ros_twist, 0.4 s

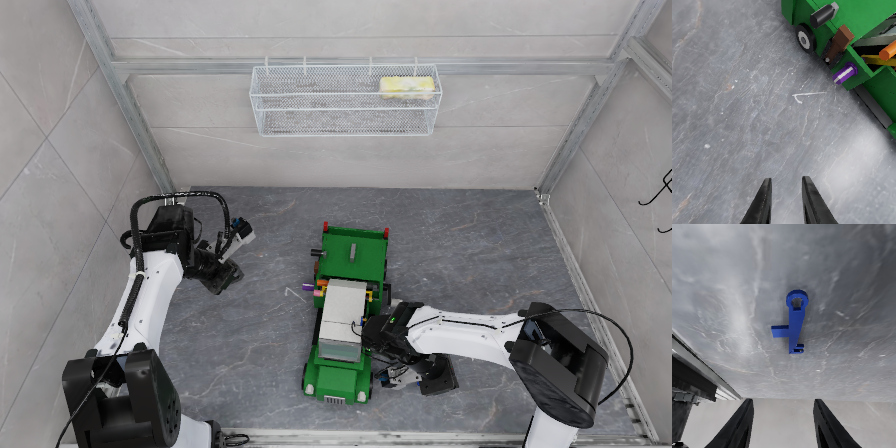R 161 -163 62, 4 -52 -85, 100 9 -2, 44. L 339 284 181, 38 -36 -85, -69 -72 0, 24. Camera -111 65 899, 63 0 -78, 0 -100 0

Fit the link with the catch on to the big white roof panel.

right_twist: {linear: {x: 0.000, y: -0.003, z: -0.045}, angular: {x: 0.01, y: -0.01, z: 0.01}}
right_gripper: {position: 0.033}
left_twist: {linear: {x: 0.000, y: 0.000, z: 0.000}, angular: {x: 0.00, y: 0.00, z: 0.00}}
left_gripper: {position: 0.024}
